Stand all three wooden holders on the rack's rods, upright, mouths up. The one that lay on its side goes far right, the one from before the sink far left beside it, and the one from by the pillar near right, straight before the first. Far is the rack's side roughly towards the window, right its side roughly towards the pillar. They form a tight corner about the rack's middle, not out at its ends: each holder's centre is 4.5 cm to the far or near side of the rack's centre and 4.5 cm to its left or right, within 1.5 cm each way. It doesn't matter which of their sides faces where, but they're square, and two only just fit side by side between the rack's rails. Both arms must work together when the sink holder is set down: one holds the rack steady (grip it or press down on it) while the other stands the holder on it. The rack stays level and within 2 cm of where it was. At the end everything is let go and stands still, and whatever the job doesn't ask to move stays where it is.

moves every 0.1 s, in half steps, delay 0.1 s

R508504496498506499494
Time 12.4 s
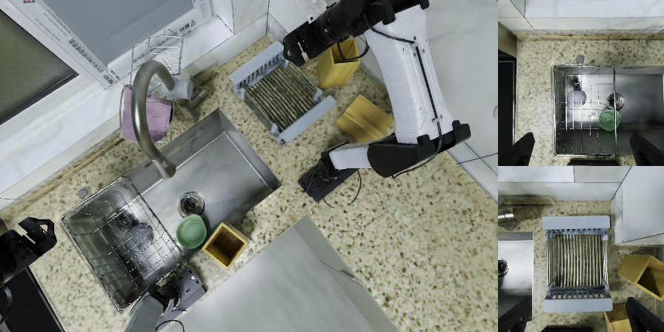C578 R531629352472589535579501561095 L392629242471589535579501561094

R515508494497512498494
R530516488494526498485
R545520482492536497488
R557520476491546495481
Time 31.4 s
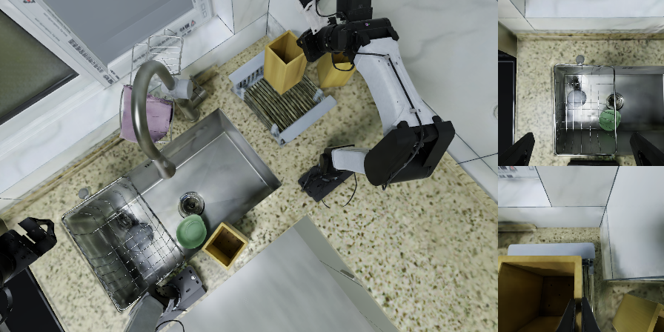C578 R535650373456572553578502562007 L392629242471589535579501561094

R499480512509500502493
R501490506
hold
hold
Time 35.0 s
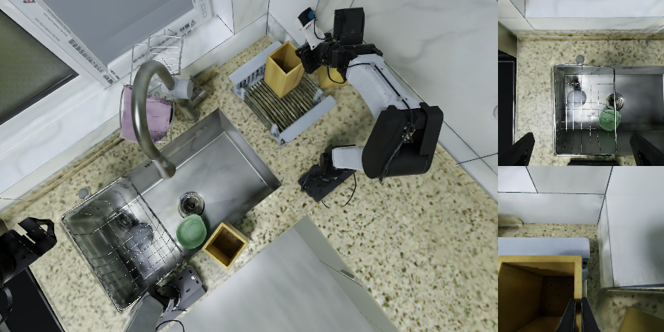C578 R538667376453568556577501564007 L392629242471589535579501561094

R501504498
R501504498
R501504498
R501504498
R501504498
R501504498
R501504498
R501504498
R501504498
R501504498498502499523
R501504498498502499523
R501504498498502499518
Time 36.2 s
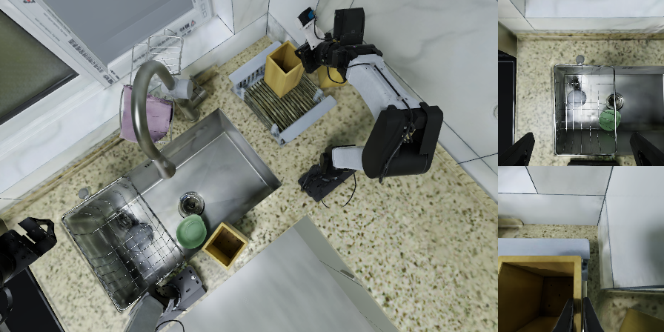C578 R538667377453568556577501564020 L392629242471589535579501561094

R501506496
R501506496
R501506496
R505484494
R509464492
R501434470497500498500
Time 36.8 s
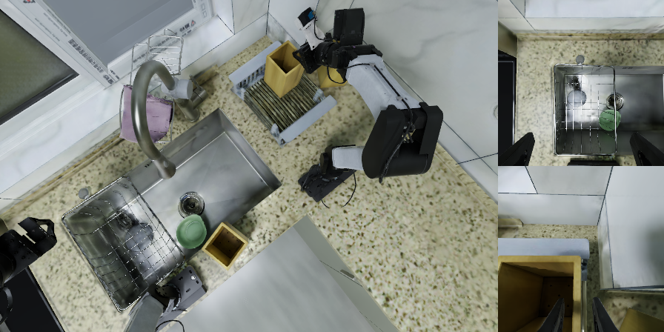C578 R538668376453569555577502564029 L392629242471589535579501561094

R491404450498498496500
R476418430497498495500
R462450416492498494500
R458490408485498493500
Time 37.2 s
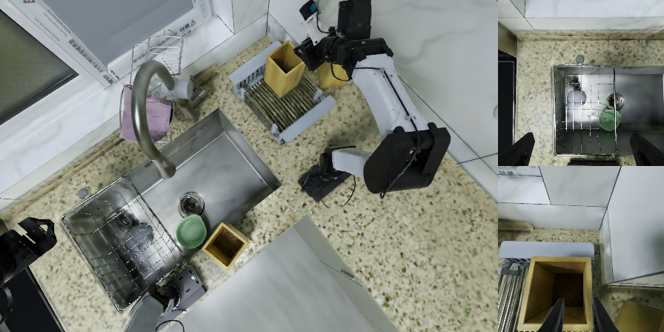C578 R534655368452568555575499566029 L392629242471589535579501561094

R475506432485502493500
R481510434485506493505
R476510430485506493505
R466506417486504492500
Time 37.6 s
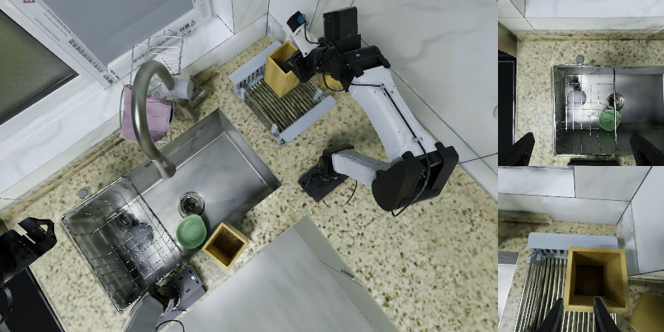C578 R528655359453572550574501568032 L392629242471589535579501561094

R480502435489506494500
R486504438491508493500
R484508434489508491500
R474508420489506491500
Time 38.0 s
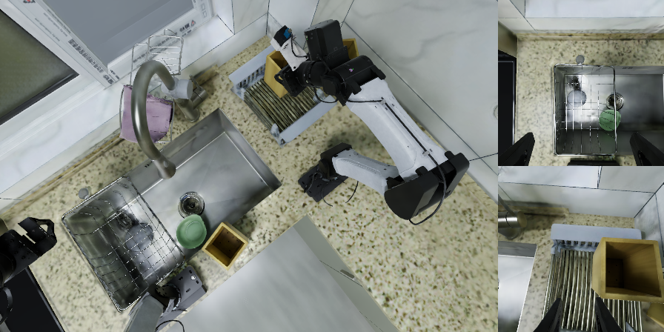C578 R521656347453576545572502570034 L392629242471589535579501561094

R484504439492508494500
R491504444493512492500
R489506440492512491500
R479504427492508491500
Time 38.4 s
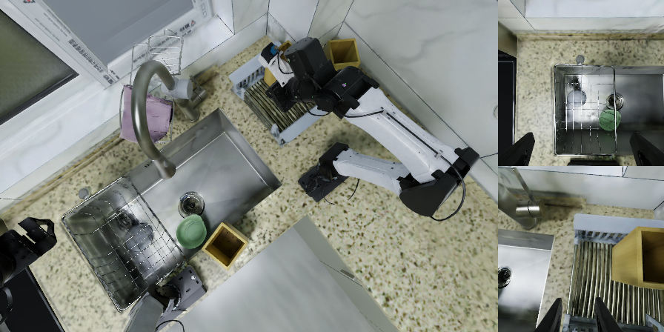C578 R515656337454579541570504571034 L392629242471589535579501561094

R488498447495510493500
R492494453497512495500
R486488450499512494500
R475486435498510493500
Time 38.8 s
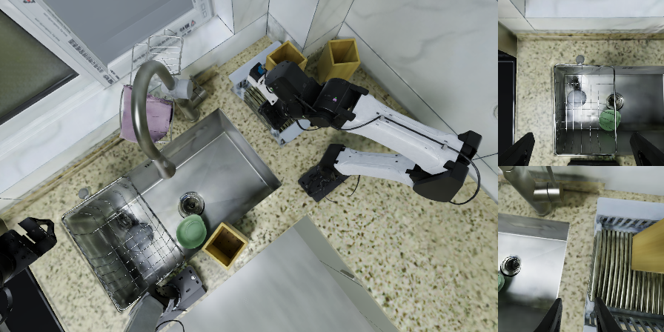C578 R510659325457583536568504573034 L392629242471589535579501561094

R482482455500512497500
R487484459500514497500
R488484454500514497500
R476484437500510497500
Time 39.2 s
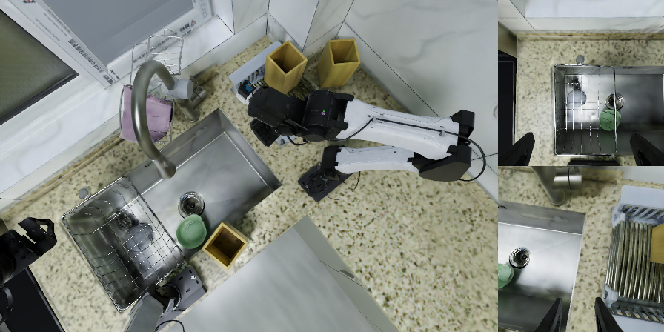C578 R505659314459585533567504574034 L392629242471589535579501561094

R482484455501510498500
R485484458501512498500
R484484452501512498500
R477482436501508498500
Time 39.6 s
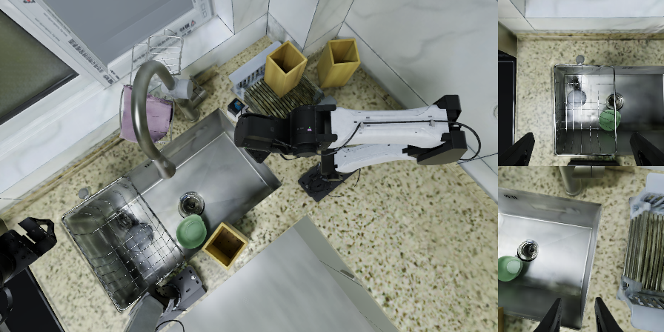C578 R500660303461587530566504575034 L392629242471589535579501561094

R483484454501508498500
R485484458502510497500
R484484452502510497500
R477486436502506497500
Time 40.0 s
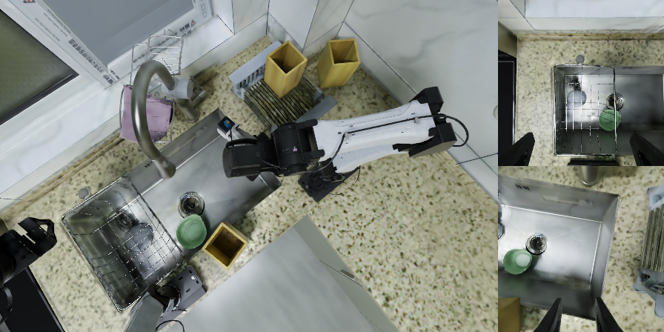C578 R495660291464589528566504575034 L392629242471589535579501561094

R484488452504506498500
R486488456504508498500
R486486450504508498500
R478486434504504498500
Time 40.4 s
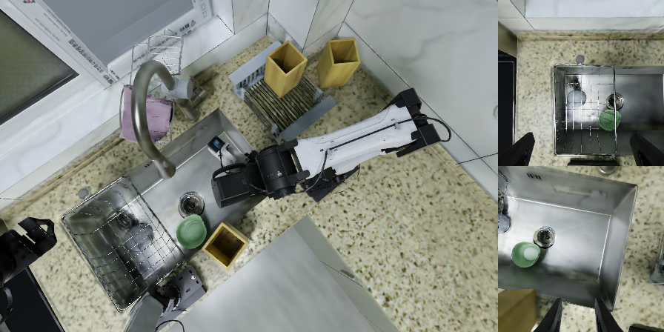C578 R492661281466590526565503576034 L392629242471589535579501561094

R486488453504504498500
R486490456504506498500
R487488452505506497500
R479490433505502497500
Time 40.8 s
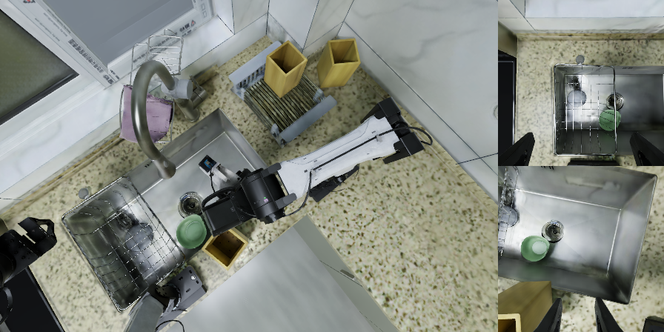C578 R487662268467591524565503576034 L392629242471589535579501561094

R487492449505502497500
R490494454505502497500
R491492450505502497500
R485494432504500495500
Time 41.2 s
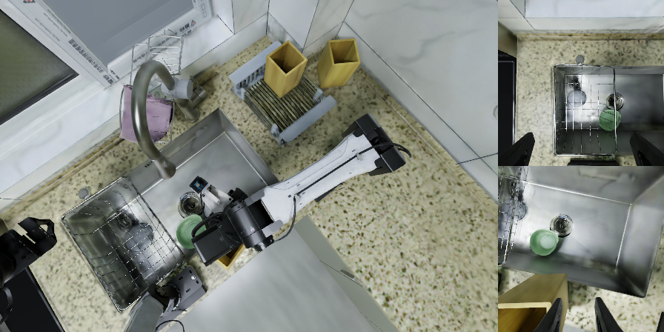C578 R484662257469592523564503577034 L392629242471589535579501561094

R491496447504500495500
R494498449505502494500
R494496447505502494500
R489498430502500494500
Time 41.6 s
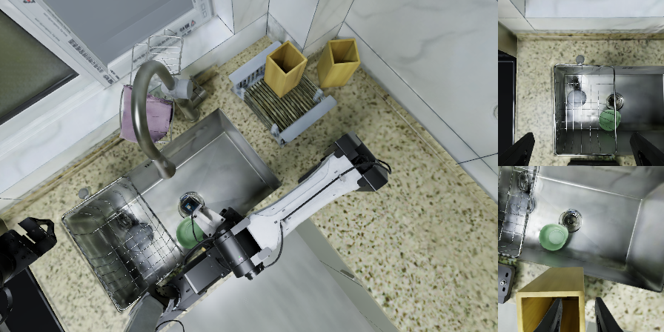C578 R480663247469593522563502578034 L392629242471589535579501561094

R497502446503500492500
R501502457505500491500
R503498467506500492500
R503496467505500494500
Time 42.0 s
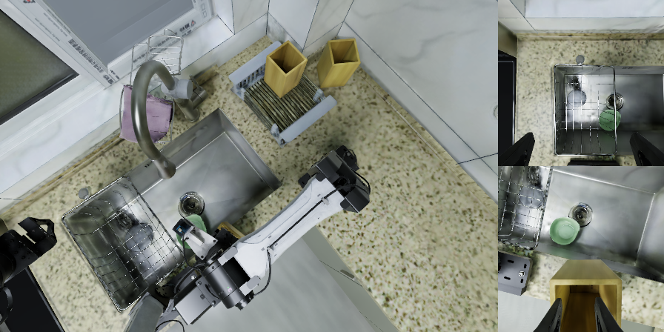C578 R477665236470593520562503579034 L392629242471589535579501561094

R508498471505500494500
R509500479506500492500
R509498489508500493500
R508498493508500493500
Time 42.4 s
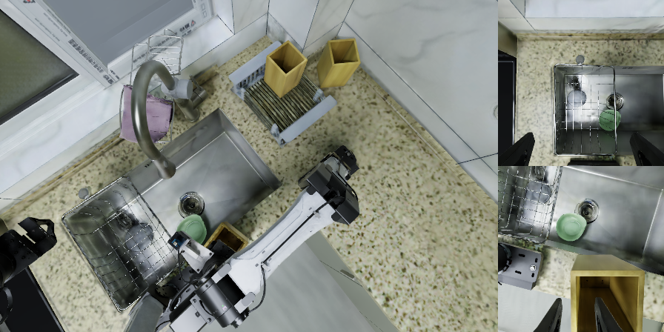C578 R475665230471594519561503579034 L392629242471589535579501561094

R509498495508500493500
R509496492507500495500
R509498492507500495500
R510498490507498495500
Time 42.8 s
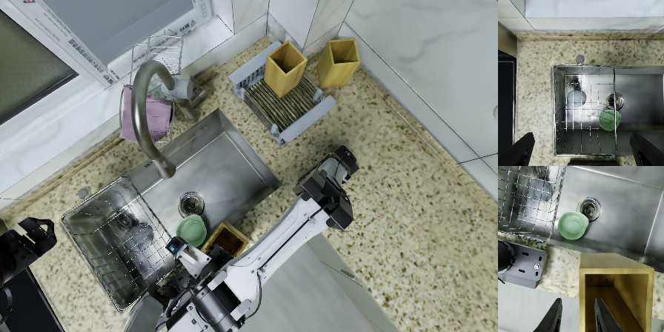C578 R475665227471594519561503579034 L392629242471589535579501561094

R511498496507500495500
R512498501507500495500
R512498507507500495500
R511496509507500495500
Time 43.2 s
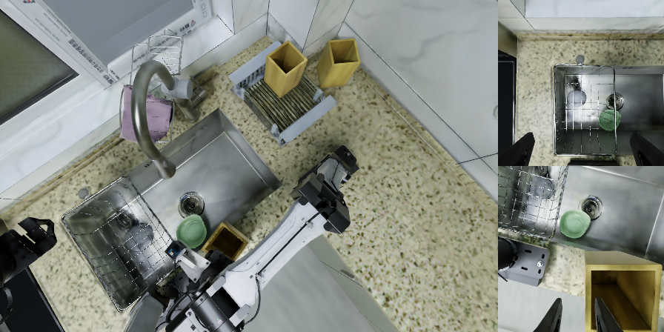C578 R474666226472594519561503579034 L392629242471589535579501561094

R511496509508500496500
R511496509508500496500
R509498507507500498500
R507498508
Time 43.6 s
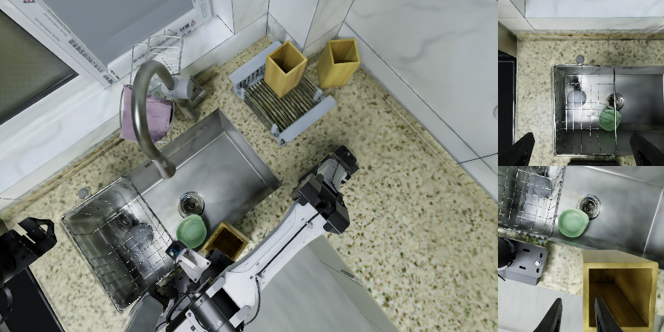C578 R476665226474594520561500579034 L392629242471589535579501561094

R502498504
R499498504
R496498502
R496498502
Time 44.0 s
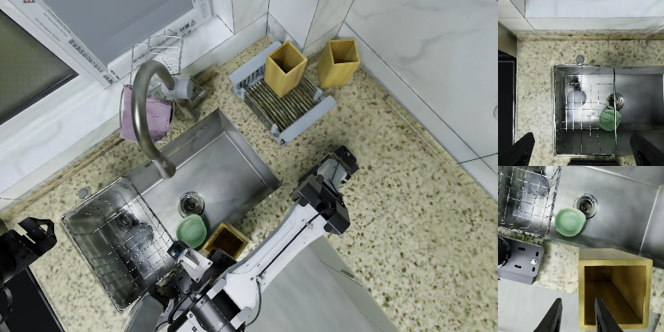C578 R476665226474594521561499579034 L392629242471589535579501561094

hold
hold
hold
hold
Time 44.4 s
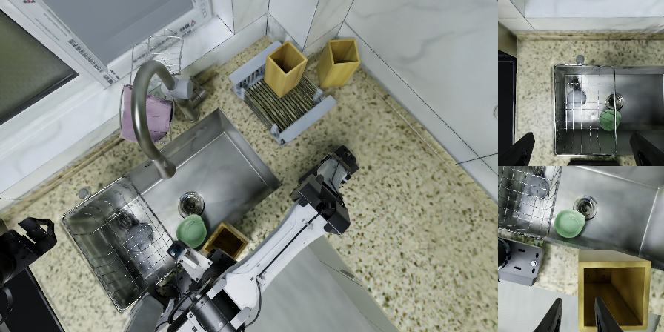C578 R476665227474594522561499579034 L392629242471589535579501561094

hold
R498520499
R498538499
R500552500
R500546497
R495532493493498505500
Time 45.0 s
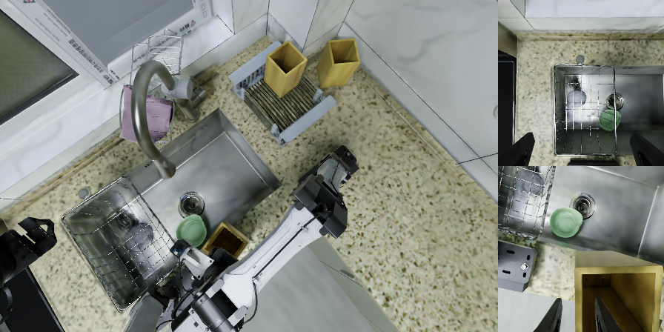C578 R477673227476594524561495579034 L392629242471589535579501561094

R495520493492498507500
R495510493492498507500
R497502495492498507496
R498498496493498505500
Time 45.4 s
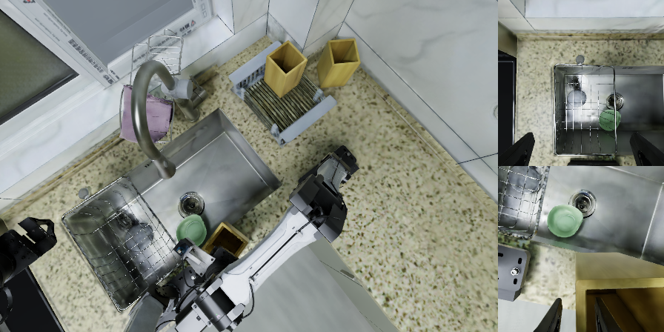C578 R476679227475594524561496579033 L392629242471589535579501561094

R500498497493498505500
R500498500493498505500
R500498500495498503500
R501490498495498503500
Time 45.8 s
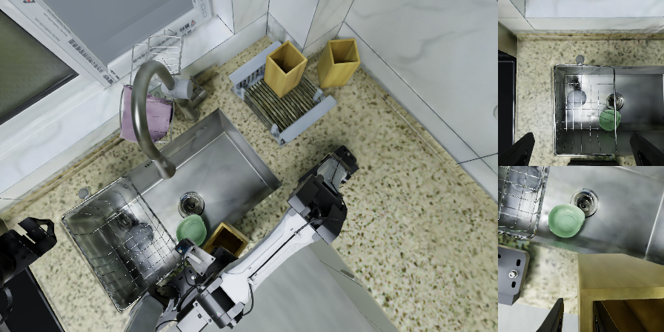C578 R476682227475594524561496579030 L392629242471589535579501561094

R500482497493498505500
R501482498495498503500
R502482501
R503482502
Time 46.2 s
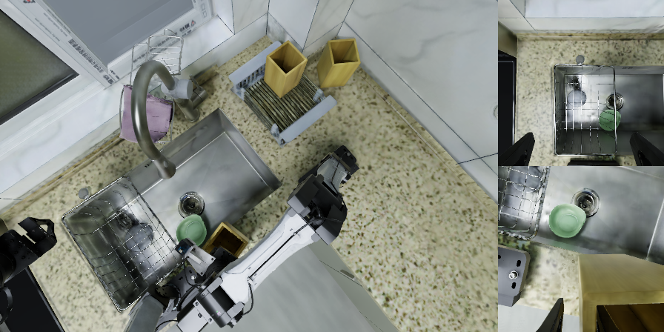C578 R476682226475594523561497579030 L392629242471589535579501561094

R503482502
R503482502
R502486501
R503494500
R502502501
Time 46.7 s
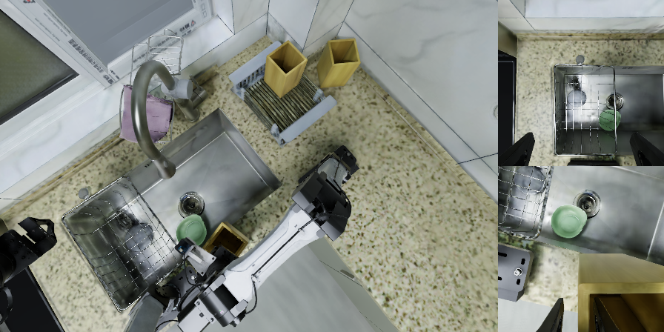C578 R476679227473594521561499579030 L392629242471589535579501561094

R502506501
R500504500
R501504498
R501504498
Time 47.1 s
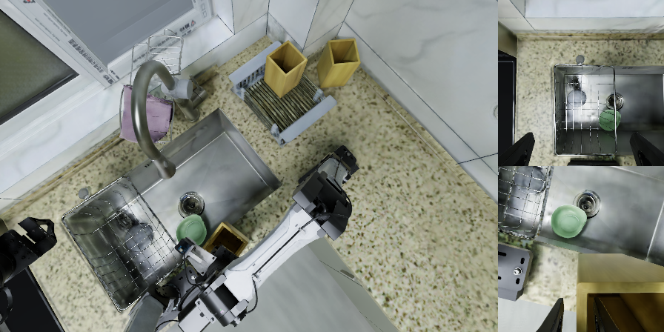C578 R476679227473594521560499580030 L392629242471589535579501561094

R501504498
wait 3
R500502500500500500469
R500502500500500500469
R500502500500500500488
R500502500500500500493
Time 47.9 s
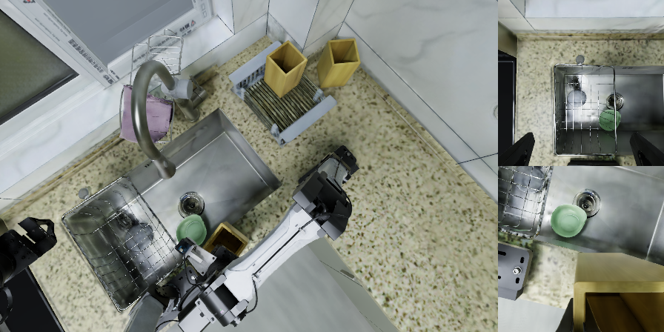C578 R476680227473594521560499580007 L392629242471589535579501561094

R500502500500500500493
R500502500500500500493
R500484500 L514504498500506500500
R500464500 L527508498500514500500
R500438513 L549514496500524500500
R499414527499502502493 L567514497503534502500
R502420532 L562510498506532502500
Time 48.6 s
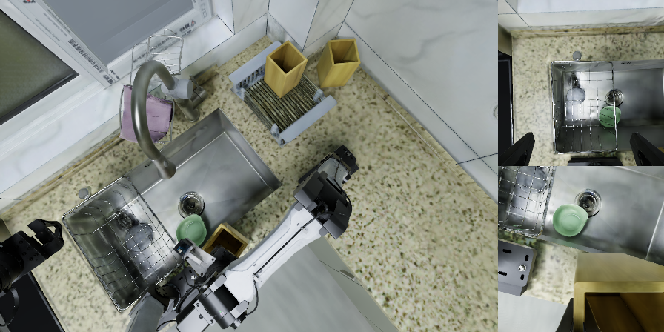C578 R476675226474594520560500580007 L397632242475590536583501555094

R507428559503504500493 L562510498506534502500
R508432580 L561512500504536501500
R510434594500504503493 L567518502503538500500
R512442601 L570518502503540500494
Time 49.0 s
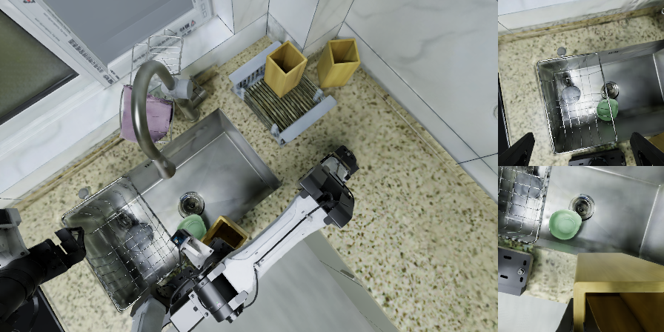C578 R476670234475595521562499578007 L405634241479589541590501543094

R510450597500502503493 L572518499503540500494
R509458591 L574518497503540500500
R507460587499500504493 L575520496503538500500
R506460586 L575520496504538498500
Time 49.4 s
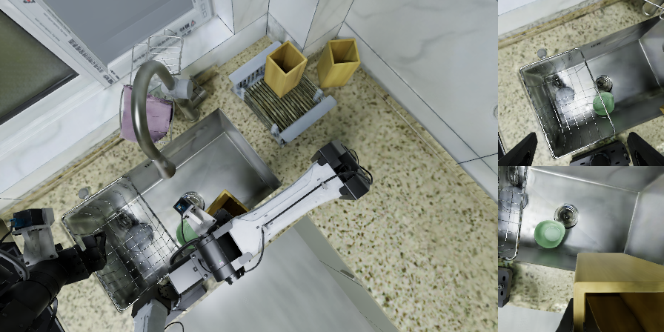C578 R479665250478595523565497576007 L416636240487588545597501525089

R504458585498500506493 L573520494502538497500
R506456586 L575520498502538497500
R507458585501498506493 L579522504501538498500
R509460586502498504493 L580524505501536496500
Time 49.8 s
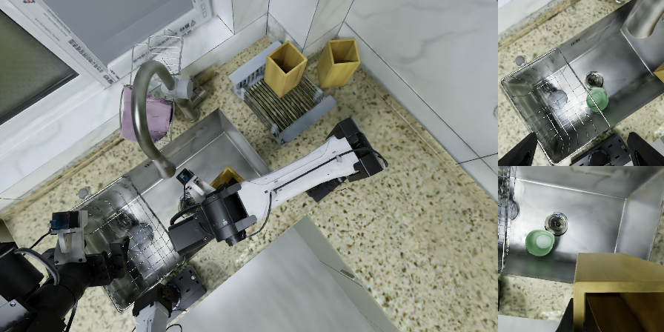C578 R480661265478595522568498573007 L427640240496588548600501505089

R510460584 L578524511502532497494
R511462586502498504493 L573522517504526498494
R516462586502498504493 L572522521504524498500
R517464585503498502493 L569520532506520499500
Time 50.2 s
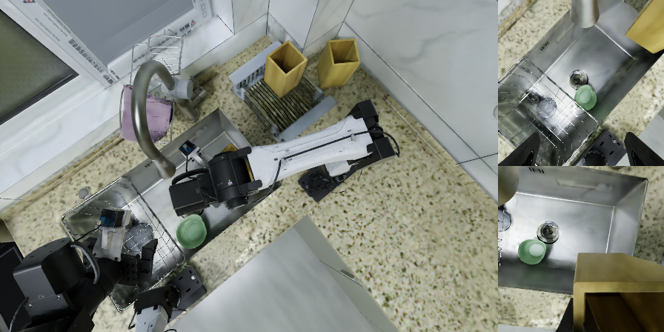C578 R481657279478595523570499572007 L442644241509588547598500481084

R517464585 L567520538506518499500
R518466583502498501493 L568520543507516501500
R515472558 L544514538506506499500
R517472556 L544514545506506499500
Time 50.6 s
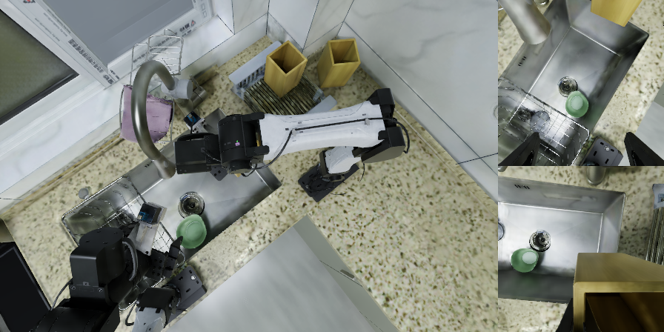C578 R484653295479595524573499568007 L456648245518587545593500462084

R518472560504496501493 L547514550507506498500
R521468573 L565518554507514498500
R518470560 L549514544507510498500
R517472559503496502493 L548512548507508498500
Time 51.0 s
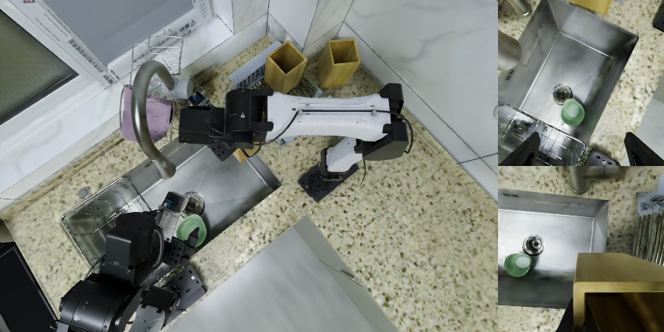C578 R487651306481595525574497567007 L465651251522588542589499455084

R517474562503496502493 L553510552510508497500
R517474575 L565512559510512497500
R513472561503498505493 L551508548508508496500
R513474558504496508493 L549506554508508496500
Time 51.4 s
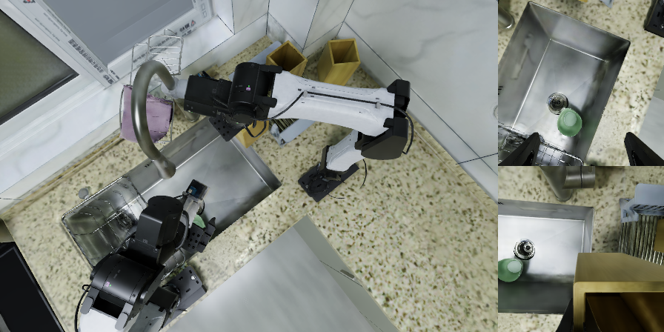C578 R490651317484596525576496565007 L474655257525588541586500449084

R511476560504496508493 L554502558511508496500
R513478574503496510493 L566504568509512495500
R507480562505498509493 L554496558511508496500
R504486559505496509493 L554490561512508494500
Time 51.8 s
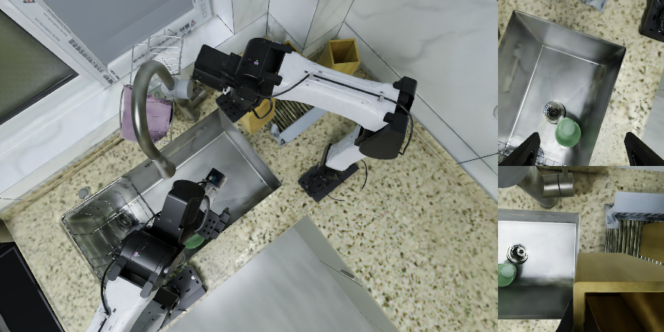C578 R494650327485596524577496563007 L481659265527588539583500444084

R503492561504494511493 L559488564513510493500
R506498576504496511493 L570492573512512494500
R503494564505498509493 L554494558509510495500
R498494554505494509493 L555494556509512495500
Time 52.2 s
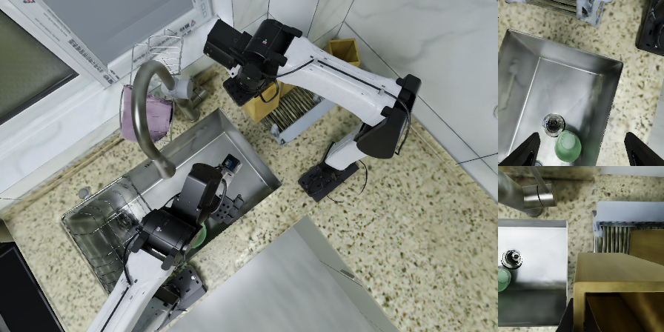C578 R497651335484596524578497562007 L488661272529587540581500441084

R493498551505494509493 L558494559511512493500
R496502560504496508493 L572496570511516493500
R495502552505498507493 L559498554508514493500
R489502540503496505493 L557498553508514493500
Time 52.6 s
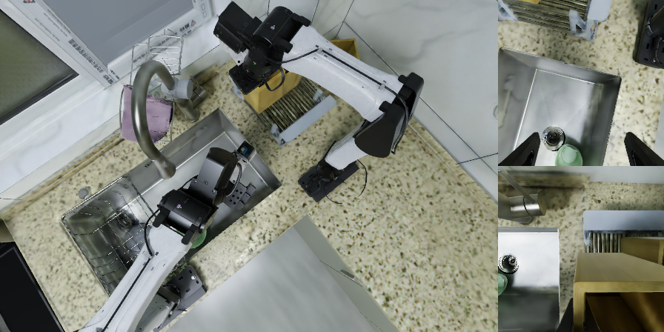C578 R500653344483596524579498561007 L497663282532586540578500437084

R485498532505494507493 L561496556508514493500
R487496533504496508493 L573498568509516495500
R486494530505498507493 L560500553507514495500
R486492524505498507493 L558504549507514495500
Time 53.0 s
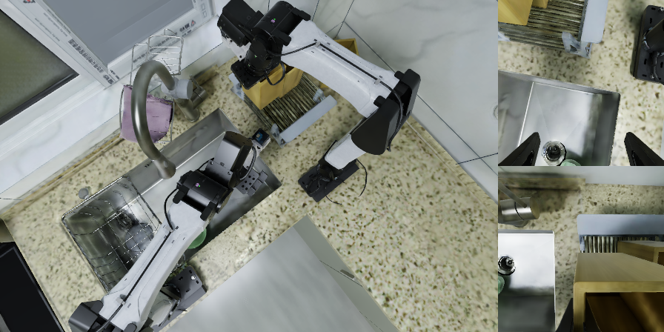C578 R501654347483596523578499562007 L505665290536585539574500433084

R482490516507496508493 L559502552507514495500
R482488516507496508493 L572502564508516493500
R482488514507498508493 L558504549507514495500
R484488513507498508493 L556514545504512495500
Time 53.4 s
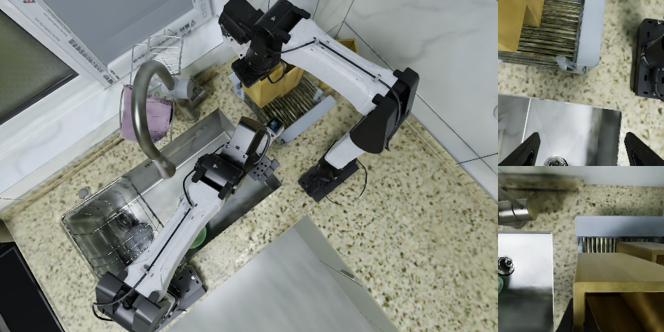C578 R500654347483596523578499563007 L513667299539584539571500429084

R486488512505498507493 L557516547504512495500
R488490508503498505493 L563516555505514497500
R492492507 L565532554502514497500
R495492506 L563544550501512498500
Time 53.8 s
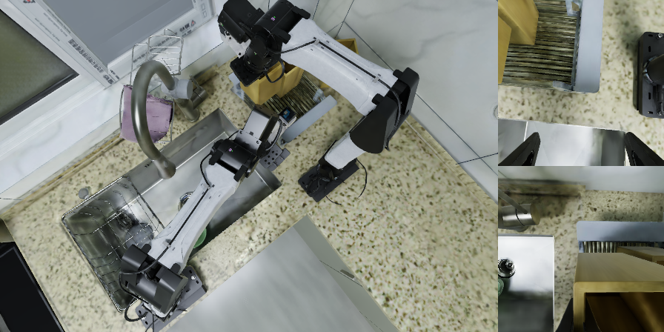C578 R499654348481595524577499564007 L520669306541583539568500427084

R496492505 L554538538501510498500
R498494503 L550546534501508498500
L546546532501506498500
L541538532502506497500
